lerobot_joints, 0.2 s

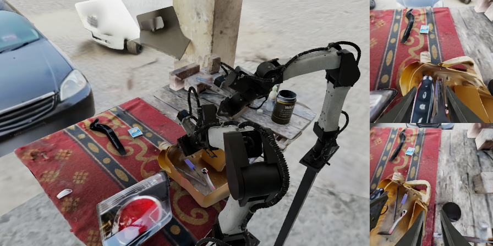R joints 52 97 84 -45 26 37, 321 -23 206, 63 10 -77, 13 -99 -3, 29. L joints -33 78 45 -13 -20 -20, 337 161 139, 73 -6 -68, -8 -100 1, 53. Camera -166 640 758, 58 -55 -60, -69 -73 0
{"right_j1.pos": 51.5, "right_j2.pos": 97.4, "right_j3.pos": 84.3, "right_j4.pos": -45.2, "right_j5.pos": 25.8, "right_j6.pos": 37.3, "right_grip.pos": 31, "left_j1.pos": -32.9, "left_j2.pos": 77.9, "left_j3.pos": 44.8, "left_j4.pos": -13.1, "left_j5.pos": -19.9, "left_j6.pos": -20.3, "left_grip.pos": 56}

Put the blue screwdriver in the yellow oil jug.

{"right_j1.pos": 45.3, "right_j2.pos": 88.3, "right_j3.pos": 78.8, "right_j4.pos": -47.9, "right_j5.pos": 17.7, "right_j6.pos": 25.9, "right_grip.pos": 31, "left_j1.pos": -38.9, "left_j2.pos": 77.3, "left_j3.pos": 41.1, "left_j4.pos": -11.9, "left_j5.pos": -29.0, "left_j6.pos": -28.1, "left_grip.pos": 50}
